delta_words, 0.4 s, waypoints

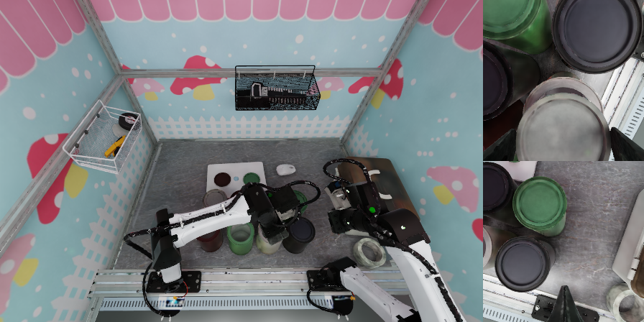R 300 638 273, -14 88 46, 95 0 30, 0. L 109 694 261, 28 95 11, 38 0 -93, 88. Camera 878, 0 78 63, 100 0 0

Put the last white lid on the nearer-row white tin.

R right 0 L right 4 down 14 away 2 tipnear 1 tipleft 1 close 1
